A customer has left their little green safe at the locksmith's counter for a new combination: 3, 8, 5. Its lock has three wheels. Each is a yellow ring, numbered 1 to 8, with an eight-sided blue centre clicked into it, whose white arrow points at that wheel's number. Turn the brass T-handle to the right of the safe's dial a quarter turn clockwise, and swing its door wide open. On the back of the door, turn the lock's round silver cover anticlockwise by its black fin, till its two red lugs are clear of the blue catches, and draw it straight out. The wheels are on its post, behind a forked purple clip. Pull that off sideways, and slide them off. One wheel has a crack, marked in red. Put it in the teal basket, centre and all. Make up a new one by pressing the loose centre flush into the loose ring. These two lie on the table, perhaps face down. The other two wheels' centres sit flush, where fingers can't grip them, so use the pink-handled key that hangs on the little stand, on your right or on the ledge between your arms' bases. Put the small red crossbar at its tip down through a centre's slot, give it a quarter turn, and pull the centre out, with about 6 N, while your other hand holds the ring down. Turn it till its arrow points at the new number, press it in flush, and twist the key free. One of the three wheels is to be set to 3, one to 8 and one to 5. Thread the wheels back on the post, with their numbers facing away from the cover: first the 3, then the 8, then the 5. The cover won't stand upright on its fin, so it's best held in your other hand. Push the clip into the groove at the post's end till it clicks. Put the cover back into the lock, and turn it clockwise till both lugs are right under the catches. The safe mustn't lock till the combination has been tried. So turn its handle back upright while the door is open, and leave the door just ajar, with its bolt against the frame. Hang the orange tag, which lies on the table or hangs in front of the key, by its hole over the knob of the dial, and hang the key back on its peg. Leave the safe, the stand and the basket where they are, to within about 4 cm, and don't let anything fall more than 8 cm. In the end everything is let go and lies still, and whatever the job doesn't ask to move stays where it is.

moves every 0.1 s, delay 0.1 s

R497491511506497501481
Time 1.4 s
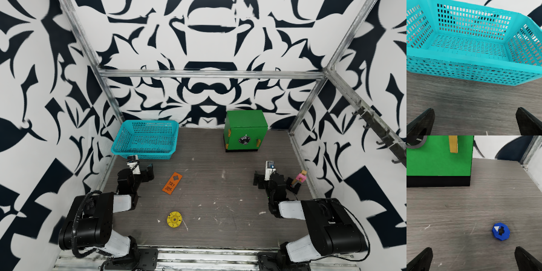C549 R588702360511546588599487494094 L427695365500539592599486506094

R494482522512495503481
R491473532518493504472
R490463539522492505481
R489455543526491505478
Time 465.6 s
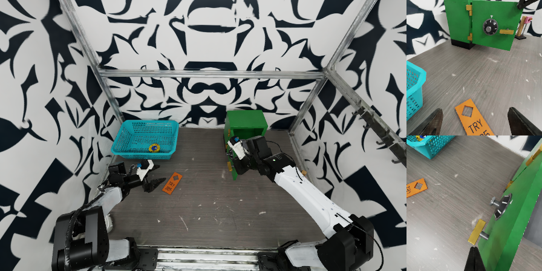C549 R544665354464576554582499558000 L458679346584526548550499413076

R556503516499524499500
R554504521498527499500 L501505502490495508500
R553504524498528499500 L503510503481490517500
R548503528499528499500 L503513505474486524500
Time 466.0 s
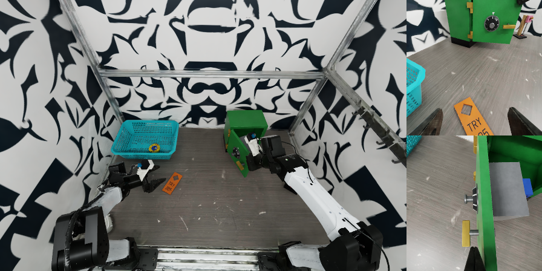C549 R560665359478576560593499536000 L459680346582533548552496415076

R544503533499527499500 L500517506470483529500
R539501536500525499500 L495524504465479531500
R536499537500523499500 L492529502463477532500
R531498536501519499500 L489531500462476533500
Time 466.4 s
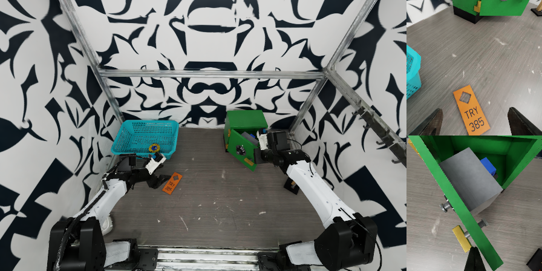C549 R572667367492578562599499514000 L463680348563564544562492422076

R527498535501516499500 L487533498462475533500
R523498532501514499500 L485531497462475534500
R520498531501512499500 L485527495463475535500
R518499529501510499500 L485523494464476535500
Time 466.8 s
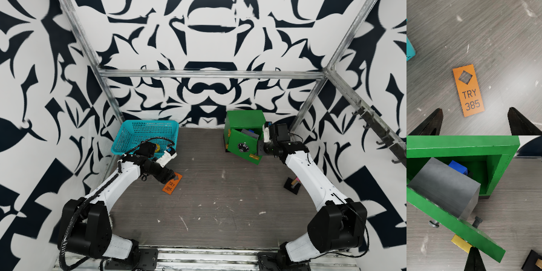C549 R578666376500578563600499501000 L465687351533591526578489438076

R517500528501508499500 L485521491465477536500
R515501527500507499500 L483515488474482527500
R514501526500506499500 L482509486483488519500
R513501526500505499500 L482503484491492512500
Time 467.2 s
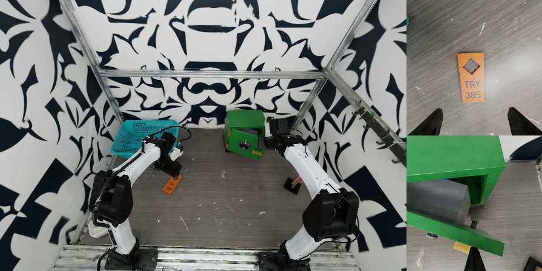C549 R581666383503577563600499497000 L465693351508600504588495452076

R513501525500505499500 L487500491495495508500
R511502518500504499500 L490499497498497506500
R509502512500504499500 L492499499499498505500
R503503493499503499500 L493499500499498505500
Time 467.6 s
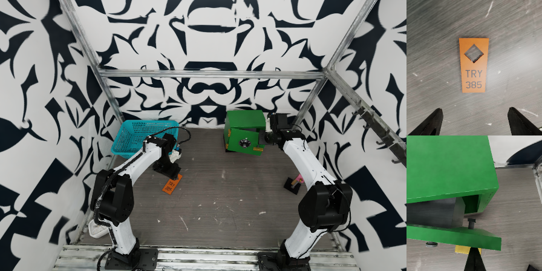C549 R582666388504577564600499495000 L464693349505600501589496455076

R499503480499503499500 L493499500499498505500
R496506472502505503514 L493499500499498505500
R495503471506508507507 L494499500500498504500
R494501481515515518512 L494499501500499504500
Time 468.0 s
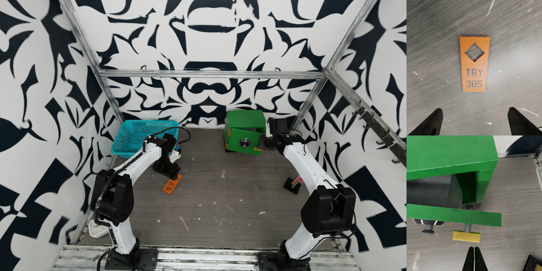C549 R582670379504579561600501492009 L463693349504600501589497455076

R495502490521522528505 L494499501500499504500
R495506497525527536516 L494499501500499504500
R494503504528529540511 L494499501500499504500
R493498509531530542517 L494499501500499504500
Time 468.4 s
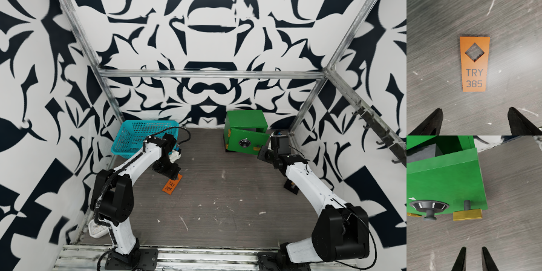C549 R580678371501570572592528472024 L463693349504600501589497455076

R493494511533531543511 L494499501500499504500
R493491511534531544516 L496499501499499503500
R497488510534532544510 L498500500
R500486509535533544506
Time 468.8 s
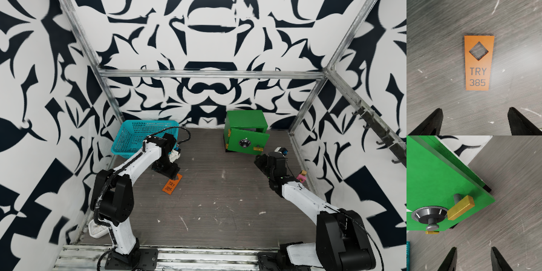C549 R576686369501552586563566460045 L462692349501600501590500456076

R502488507535534544500 L499503499
R503494505533534544500 L499503499
R506496501533534545500 L499503500
R509487503527527533500 L499503500
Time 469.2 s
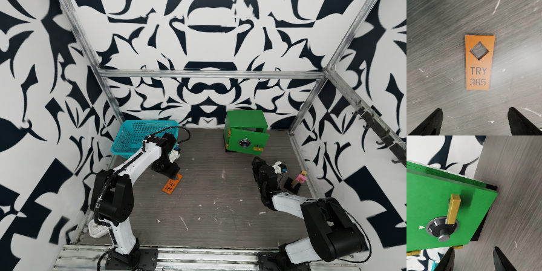C549 R573690369512531594522592467045 L462692349501600501590500456076

R512481503521519522500 L499503500
R512477504515512513500 L499503500
R510485502509508507500 L499503500
R507494501504505503500 L500503500
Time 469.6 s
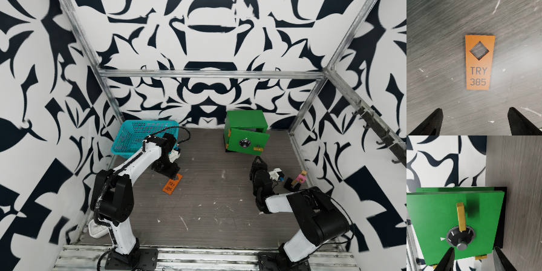C549 R573686370519519596502598481045 L462692349501600501590500456076

R506498500502504502500 L500502500
R505499500502504501500
R505499500502503501500
R505500500502503500500
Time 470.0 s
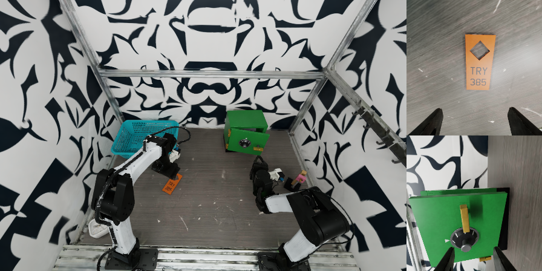C549 R574685370521517596500598482045 L462693349500600500590500456076

R505501500501503500500
R504502500
R505503500
R505503500
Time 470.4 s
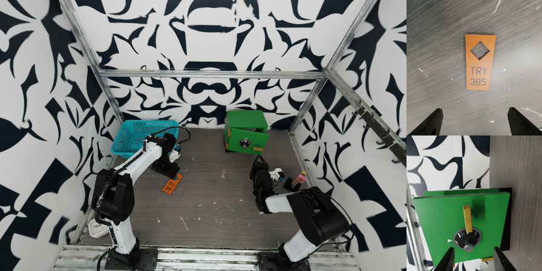C549 R574684371521517596500599483045 L462693349500600500590500456076

R504503500
R504503500
R504503500
R505503500
R505503500
R504503500
R503503500
R503503500
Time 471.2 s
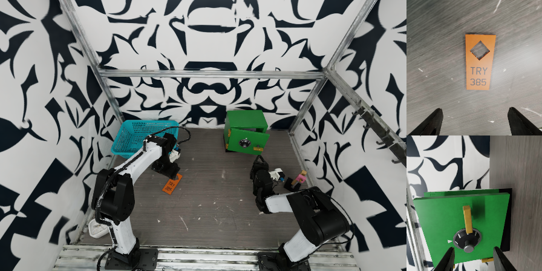C549 R574684371521516596500599483045 L462693349500600500590500456076

R503504500
R502504500
R502504500
R502504500
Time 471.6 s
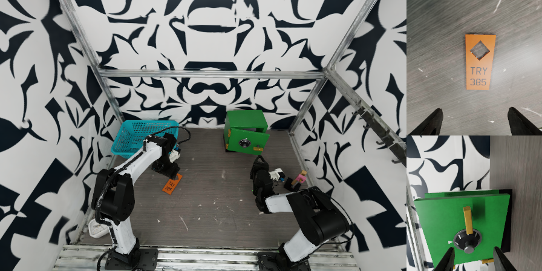C549 R574684371522516596500599484045 L462693349500600500590500456076

R502504500
R502504500
R502504500
R502504500
R504503511502499499500
R506503522505498499500
R506501530507496498500
R501492532510494498500
R497485526511493498500
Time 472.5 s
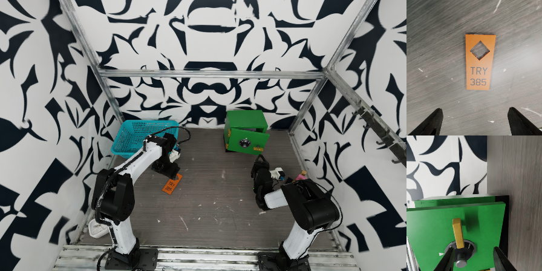C549 R578689377522515596500599485045 L462693349500600500590500456076

R496484523510494498500
R496487519508495498500
R497490518506496498500
R498493514504497498500
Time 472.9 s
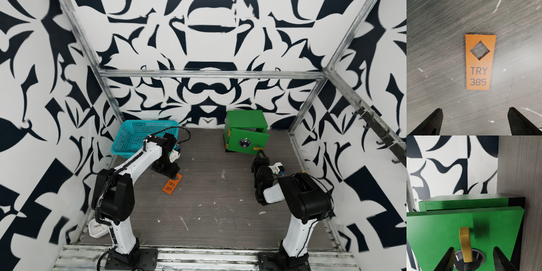C549 R578686382520507598501600492045 L462693349500600500590500456076

R498495512503497498500
R499496512503498498500
R499497513503498498500
R499497514503498498500
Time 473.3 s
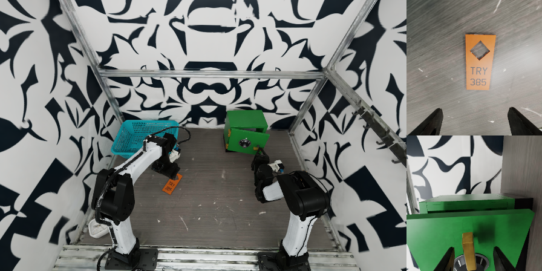C549 R579686385519505598501600494045 L462693349500600500590500456076

R499496511502498498500
R498496508502498498500
R498496506502498498500
R498497505501498498500
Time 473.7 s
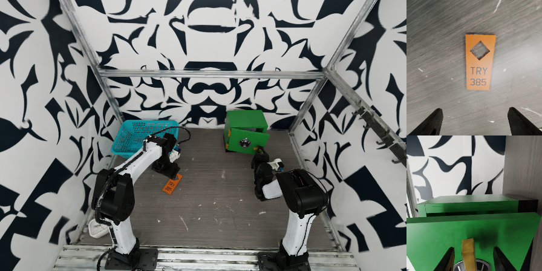C549 R579685387519504598501600495045 L462693349500600500590500456076

R498497505
R499497505
R499497505
R499498505
R498498505
R498498505
R498498505
R498498504
R498498504
R499498504
R499499503
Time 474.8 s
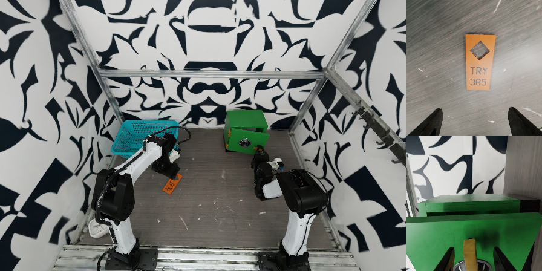C549 R579685387518504598502600496045 L462693349500600500590500456076

R499499503
R499499503
R499499503
R499499503
R499499503
R499499503
R499500502
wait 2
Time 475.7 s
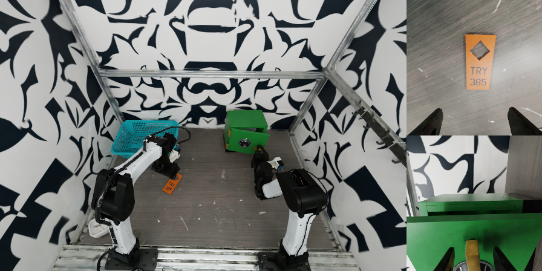C549 R578685388517503598503600496045 L462693349500600500590500456076

hold
hold
R500500500500500500465
R501500500500500500464
R501500500500500500480
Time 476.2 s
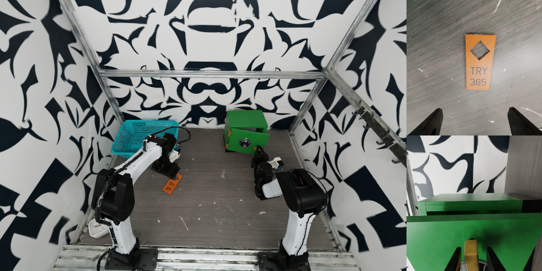C549 R578684388517502598503600497012 L462693349500600500590500456076

R500502500
R500502500497500486500
R500501500495500473500
R500501500494500462500
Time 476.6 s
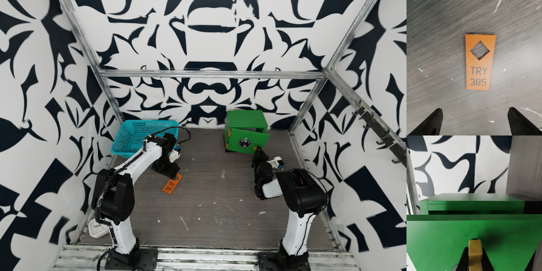C549 R578684388517502598511599496012 L462693349500600500590500456076

R500501500493500456500
R500501499492500453500
R500501499492500452500
R500501499492500452500
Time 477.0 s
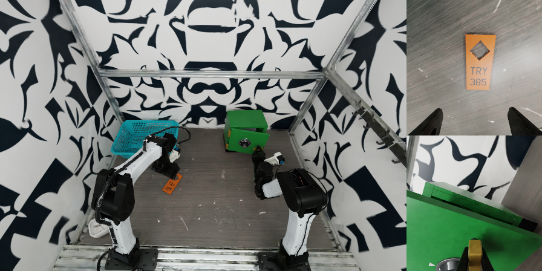C549 R579684388517502599551586490012 L462693349500600500590500456076

R499501499491499451500
R499501499491500451500
R499501499491500450500
R499501498491500450500
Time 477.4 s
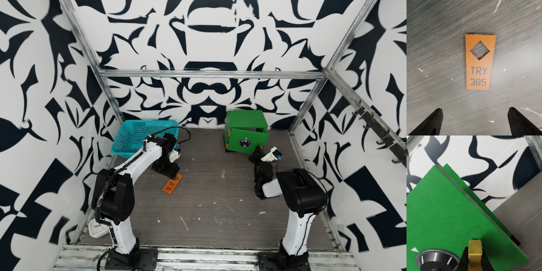C549 R579684388516501599583554486012 L462693349500600500590500456076

R499501498491500451500
R499501498491500451500
R499501497491500451500
R499501497493500464500
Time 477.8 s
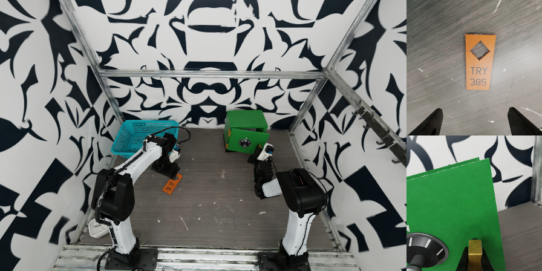C549 R580684389516501599598510484012 L462693349500600500590500456076

R499502497495500477500
R500502496497501492500
R500502496498501500500
R500502496498501500522
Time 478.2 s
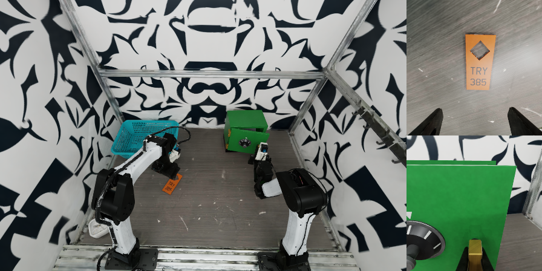C549 R580684389516501599599496484012 L462693349500600500590500456076

R500502496498501500522
R500501496499501500514
R500500496
R500500496
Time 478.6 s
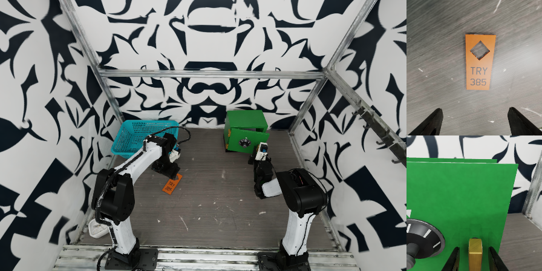C549 R580684389516502599599495484034 L462693349500600500590500456076

R500500496
R500500496
R500500496
R500500496
R501500496
R501500496
R501500497
R501500497
R501500497
R500500497
R500500497
R501500497
R501500497
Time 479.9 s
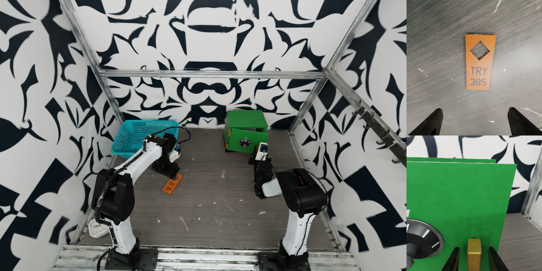C549 R580684388517502599599495484034 L462693349500600500590500456076

R501500497
R500500497
R500500497
R500500497
R501500497
R501500497
R501500497
R500500497
R500500497
R500499498
R500498498
R500498498
R500498498
R500498501500499501500
R501498503500498501500
R500498506500497501500
R499497508500496501500
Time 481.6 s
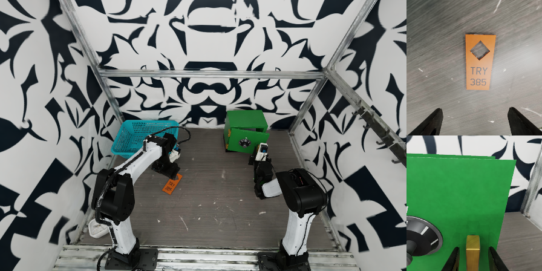C549 R580685388516503599599495484034 L462693349500600500590500456076

R500496510501496502500
R499495512501495502500
R499496512501495502500
R498498512501495501500
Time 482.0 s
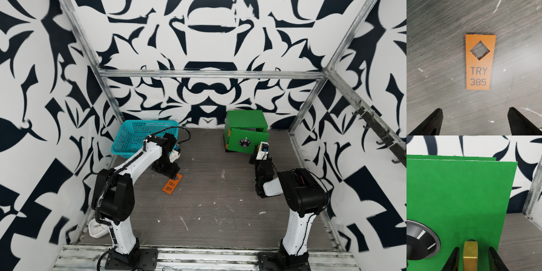C549 R581684390514503599599495486034 L462693349500600500590500456076

R498500512500495501500
R498502512500495501500
R498504512499494501500
R498504512499494501500
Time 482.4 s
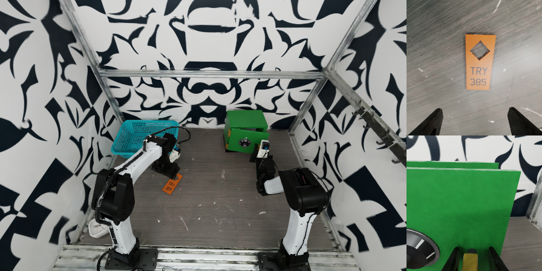C549 R581683392510502599599495490034 L462693349500600500590500456076

R498504512499494501500
R498504512499494501500
R498504512499493501500
R497504513499493501500
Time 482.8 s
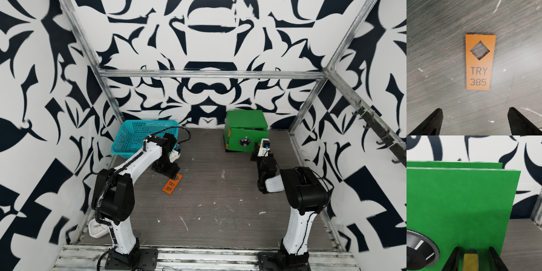C549 R582683395506502600600495494034 L462693349500600500590500456076

R497504513499492501500
R497504512499492501500
R497504512499492501500
R500500500500500500500
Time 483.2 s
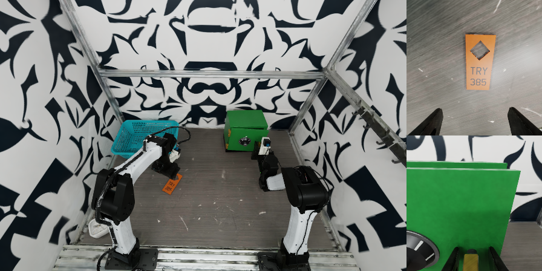C549 R582683397502502600600496498034 L462693349500600500590500456076

hold
R500500499
hold
R502500494500500500509
R501500488500500500509
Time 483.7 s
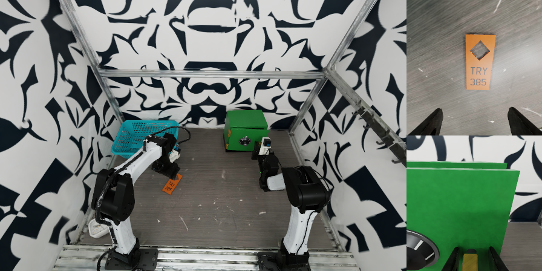C549 R582683397502502600600496498038 L462693349500600500590500456076

R500499475500500500505
R499491467
R501480462505500501500 L502511501
R501474462507500501500 L504521503
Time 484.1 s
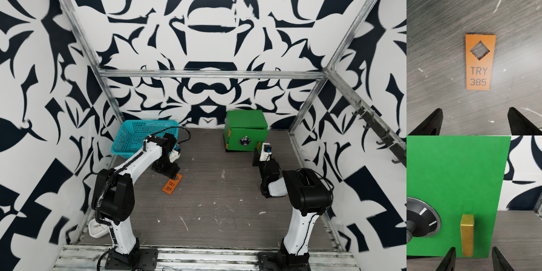C549 R583688386502509600600495499042 L462693349500600500590500456076

R505466464502494500500 L506532504
R509462465496489499500 L507538503
R514455467490483498500 L509538504500501500500
R515461466483478497500 L510536506
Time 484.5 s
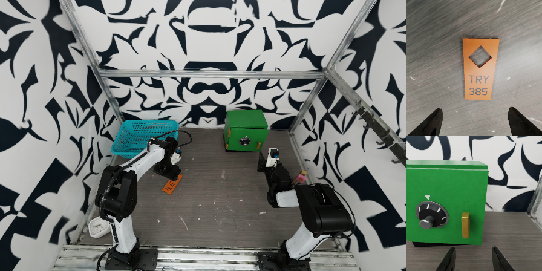C549 R588672375498505600600494503042 L463702350500600498590500456076

R510478464474474496500 L509531506
R505489464468471496500 L507527505
R502492461466469497500 L505521503
R501493456465469499500 L504517502
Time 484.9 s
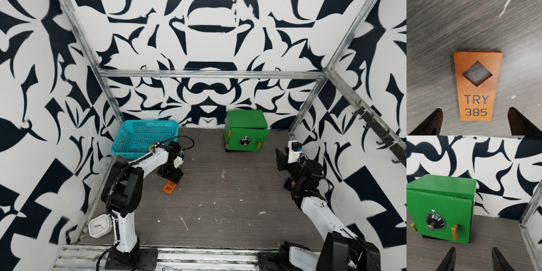C549 R597656366482521596597489521042 L465710352500600499589500455076

R492505463472475501500 L503516500
R483513471479481504500 L503516499
R479522479485487505500 L502516497
R485516487490491505500 L502515497
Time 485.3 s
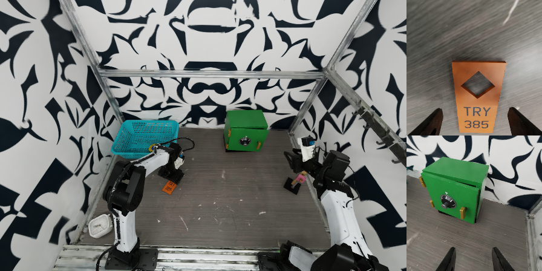C549 R598655358468541585592495538042 L465714352500600500589500455076

R490505493496494503500 L502512497
R492501497498495502500 L502509497
R493498498499496502500 L502507497
R495498499500497502500 L501506496
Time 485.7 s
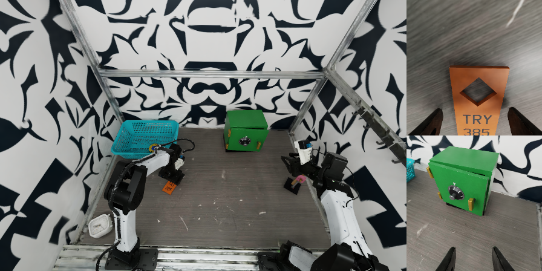C549 R597657357465543583592497540042 L465715353500600501589500455076

R495497499500497502500 L501506495
R495497499500497502500 L501506495
R495497499500497502500 L501506495
R495497499500497502500 L501506495
R495497499500497502500 L501506495
R495497499500497502500 L501505495
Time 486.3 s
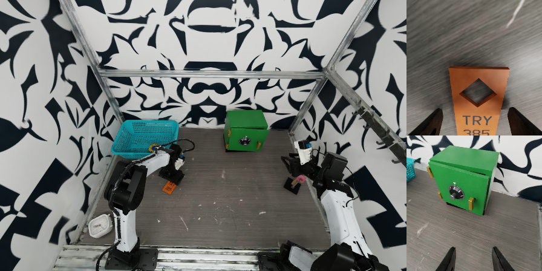C549 R597657357465543583591497540042 L465716352500600501589500455076

R496497500500497502500 L501503497
R497497500
R499496501
R499496501
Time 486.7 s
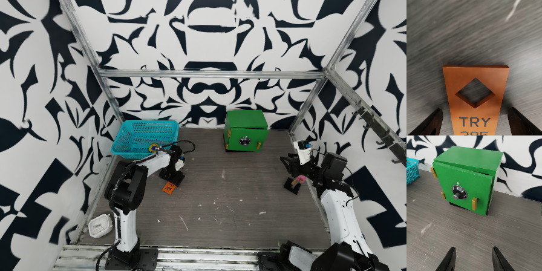C549 R596658356462543582591499542042 L465716351500600500589500455076

R500496501
R500496501
R500496501
R500496501
R500496501
R500496501
R500496501
R500496501
R500497501
R500498501
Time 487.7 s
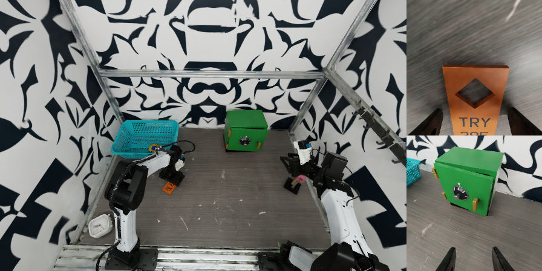C549 R595657357462543582590499543042 L466716351500600500589500455076

hold
hold
L500500500500500500469
L500500500500500500469
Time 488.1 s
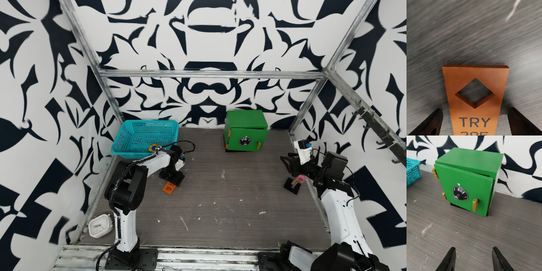C549 R595657357462543582590499543042 L466716351500600500589500455062

L500500500500500500482
L500500500500500500494
L500500500500500500494
L500500500500500500494
L501487499500500500504
L503473498
L505461498
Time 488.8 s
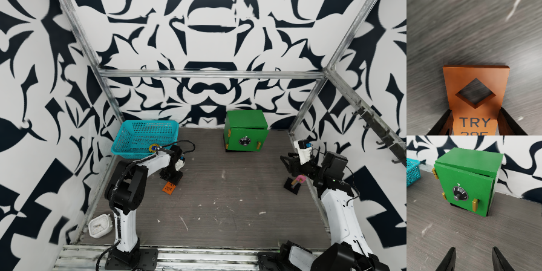C549 R596657357462543582590499543042 L466716351500600499590500455051

L507449500
L514446504507500498500
L521448504511500496500
L536459507519499494500
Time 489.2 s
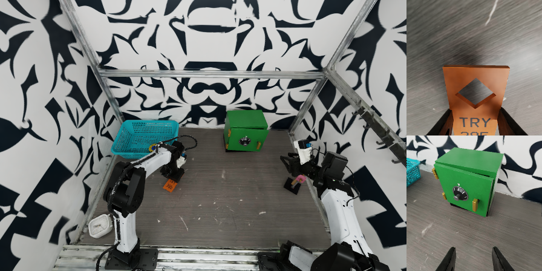C549 R596657357462543582590499543042 L470705351501600502589500454051

L548467513526498492500
L558474520532497491500
L561477527535496489500
L563476534538494488500
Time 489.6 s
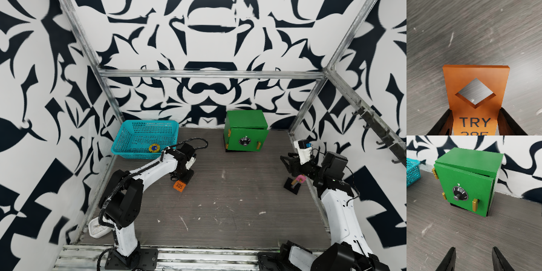C549 R596657357462543582590499543042 L487701350507597522588505452051

L563472538540493486500
L565467540541493485500
L566464542542493484500
L566465542542493484500
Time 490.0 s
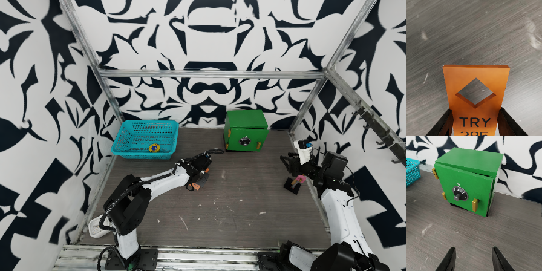C549 R596657357462543582590499543042 L507698354517584551588510454051

L564471540541492485500
L563473537540492485500
L563469536540493484500
L565460537542493483500
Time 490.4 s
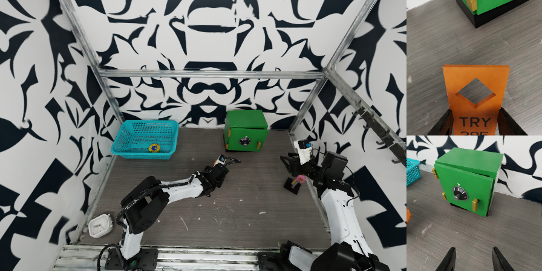C549 R596657357462543582590499543042 L527701359523563574590516459051

L567451539543493481500
L561447538542494481500
L551449535539494482500
L537455534530493484500
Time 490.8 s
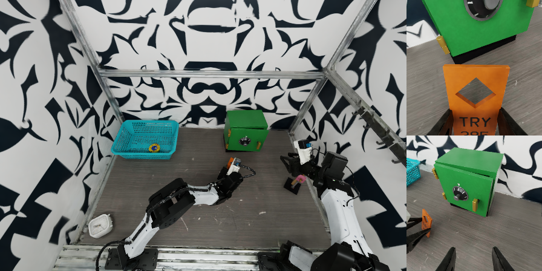C549 R596657357462543582590499543042 L548699367529532590592517465051

L527460533522493486500
L519465531516494487500
L514470529513494489500
L511479529510495490500
